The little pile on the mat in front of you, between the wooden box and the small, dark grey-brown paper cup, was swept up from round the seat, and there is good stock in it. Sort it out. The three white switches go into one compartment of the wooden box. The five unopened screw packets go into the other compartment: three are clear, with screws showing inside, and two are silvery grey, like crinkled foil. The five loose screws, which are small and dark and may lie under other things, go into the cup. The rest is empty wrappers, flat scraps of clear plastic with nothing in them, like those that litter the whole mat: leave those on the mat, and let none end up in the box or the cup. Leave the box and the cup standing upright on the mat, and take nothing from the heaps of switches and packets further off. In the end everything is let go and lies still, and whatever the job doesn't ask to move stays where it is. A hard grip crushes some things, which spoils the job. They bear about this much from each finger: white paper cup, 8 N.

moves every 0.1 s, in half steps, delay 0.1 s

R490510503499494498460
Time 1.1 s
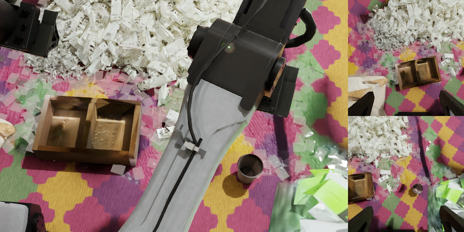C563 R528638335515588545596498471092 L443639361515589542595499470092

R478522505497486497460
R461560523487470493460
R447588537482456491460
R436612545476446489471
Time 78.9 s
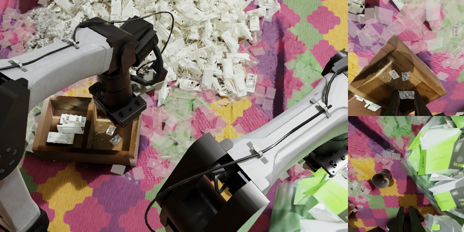C563 R559674317499600497562498421009 L473700353498600493566496425021

L478494503510494497490
L486492502508496498490
L490486503508498498490
L493484504508498498490
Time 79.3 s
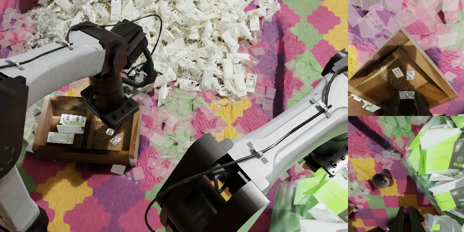C563 R559674317499600497562498421009 L470702352498600492569496428021

L493484504510498497490
L493484504510498497490
L493484504508498498490
L493484504508498498490
L495484504508498498490
L497486503508500498490
L497494503
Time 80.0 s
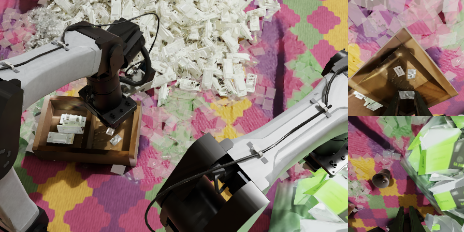C563 R559674317499600497562498421009 L469701353499600494569496428021

hold
hold
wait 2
L501518502
L501536502
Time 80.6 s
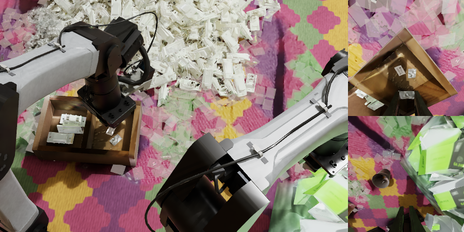C563 R559674317499600497562498421009 L469700353500600496569497428021

L497554499
L496566495495500504490
L495562491493500504490
L493552490492500507490
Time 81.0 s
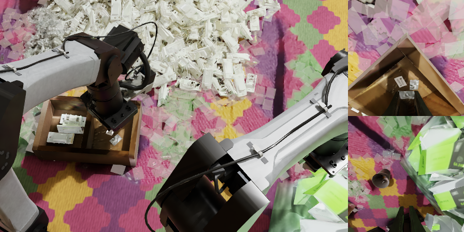C563 R559674317499600497562498421009 L470708354502600498569498428021

L495532491493500504490
L496522495495500504490
L496516495495500504514
L496516495495500504509
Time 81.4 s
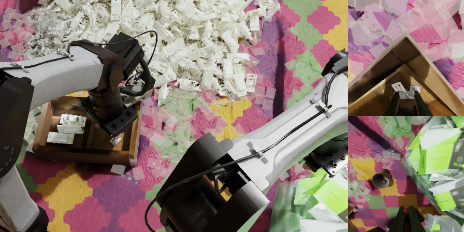C563 R559674317499600497562498421009 L469710353501600498569498428022

L497514497495500504507
L496514495495500504500
L497512497
L499506498
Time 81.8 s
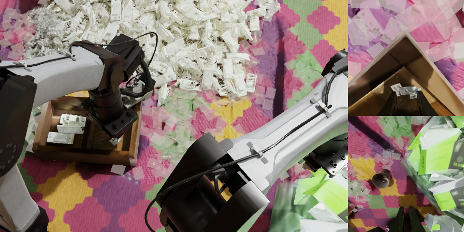C563 R559674317499600497562498421009 L469712353500600496569497428030

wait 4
L504488505503500497500
L505474509509500495500
L509458514514500491500
L512444517519500488500
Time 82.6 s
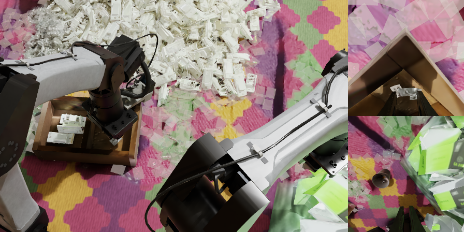C563 R559674317499600497562498421009 L469712353500600496570497428030

L513416521519500488500
L513396521518500490500
L532406522513520494487
L551420522513538494487
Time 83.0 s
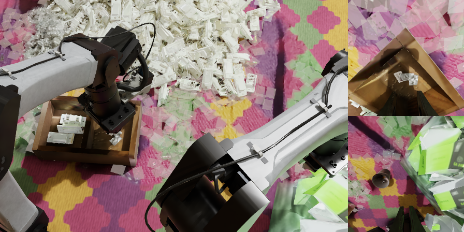C563 R559674317499600497562498421009 L469703353502600500569498428027

L576446510511560496493
L599468496510578499500
L615482492506588500500
L616488489505594503500
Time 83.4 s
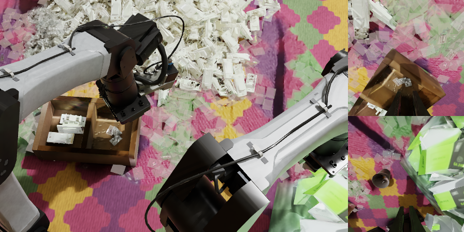C563 R559674317499600497562498421009 L481696354503600503546501411018

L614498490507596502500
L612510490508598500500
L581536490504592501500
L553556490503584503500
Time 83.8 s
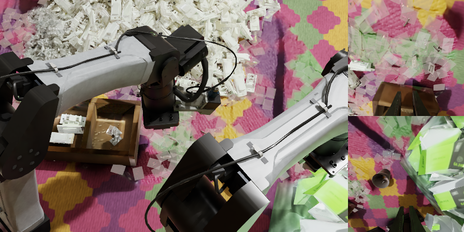C563 R559674317499600497562498421009 L498700352502600502500502400017

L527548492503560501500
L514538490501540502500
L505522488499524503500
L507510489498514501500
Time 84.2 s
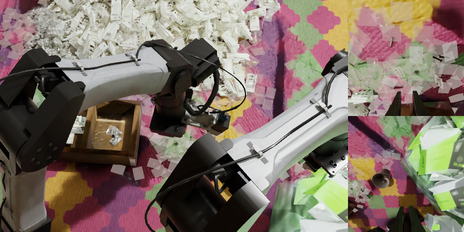C563 R559674317499600497562498421009 L502707352502600503473503404017

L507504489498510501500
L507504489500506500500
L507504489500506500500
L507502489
